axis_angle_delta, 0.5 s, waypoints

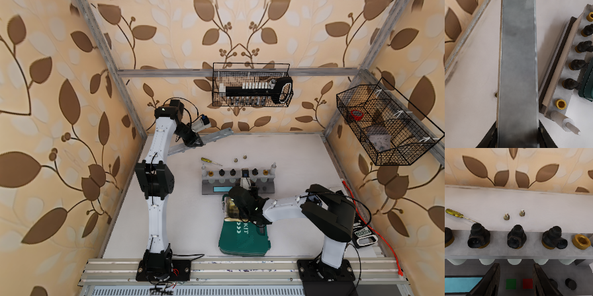R 338 -20 112, 94 -4 -33, -2 -100 8, 38. L 482 186 223, 22 -52 -82, -91 -42 3, 38. Camera -144 71 879, 67 1 -75, 0 -100 -1

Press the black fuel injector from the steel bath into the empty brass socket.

right position: 0.3 0.1 2.2; rotation: 0.81 -0.58 -0.04 4.7; gripper: 3.8
left position: 0.0 0.0 0.0; rotation: 0.07 -0.04 1.00 0.1; gripper: 0.0
